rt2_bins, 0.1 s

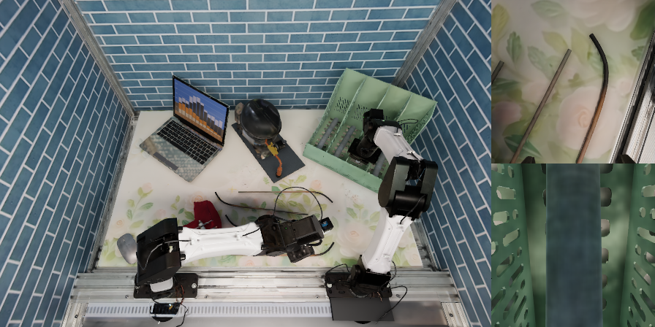R 440 -389 63, 14 -9 -99, -55 -83 0, 16. L 112 -126 125, 19 -48 -86, -94 -35 -1, 49. Camera -90 36 935, 51 1 -86, 0 -100 -2

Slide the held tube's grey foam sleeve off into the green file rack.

0 129 128 129 126 125 128 172 128 128 128 128 127 128 119
